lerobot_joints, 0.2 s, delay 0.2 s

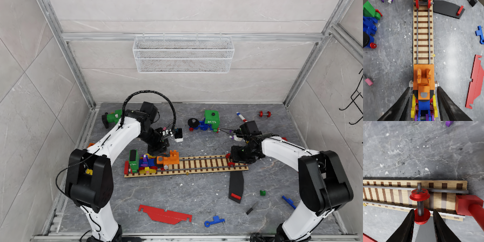R joints 15 99 59 -33 -11 15, 344 -184 57, 24 25 -94, 4 -97 -25, 33. L joints -17 102 83 -60 27 66, 334 118 153, 3 -50 -86, -100 -6 0, 46. Camera -120 65 888, 64 -1 -77, 0 -100 1
{"right_j1.pos": 14.9, "right_j2.pos": 99.5, "right_j3.pos": 59.4, "right_j4.pos": -32.8, "right_j5.pos": -10.6, "right_j6.pos": 15.3, "right_grip.pos": 35, "left_j1.pos": -17.4, "left_j2.pos": 102.0, "left_j3.pos": 83.3, "left_j4.pos": -59.6, "left_j5.pos": 27.5, "left_j6.pos": 66.0, "left_grip.pos": 49}

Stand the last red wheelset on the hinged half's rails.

{"right_j1.pos": 10.9, "right_j2.pos": 99.0, "right_j3.pos": 68.3, "right_j4.pos": -40.8, "right_j5.pos": -8.0, "right_j6.pos": 1.7, "right_grip.pos": 36, "left_j1.pos": -17.4, "left_j2.pos": 102.0, "left_j3.pos": 83.3, "left_j4.pos": -59.6, "left_j5.pos": 27.5, "left_j6.pos": 66.0, "left_grip.pos": 49}
